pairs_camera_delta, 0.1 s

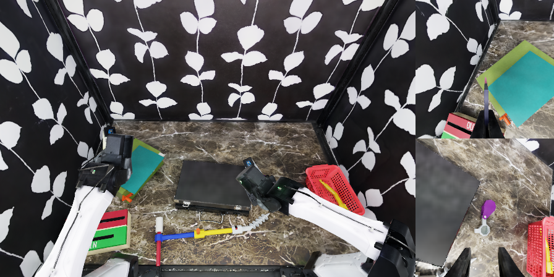R 192 168 802, 13 -1 99, 88 -45 -12, 30. L -318 77 722, -51 -5 86, 86 -10 50, 4. Camera 893, 1 -64 -77

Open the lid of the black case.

R: position x=+3 y=+4 z=-12 rotation rx=+6.5 ry=+2.3 rz=-7.4 grip=+10 | L: position x=-28 y=+27 z=-16 rotation rx=-1.5 ry=-3.0 rz=-13.8 grip=-4
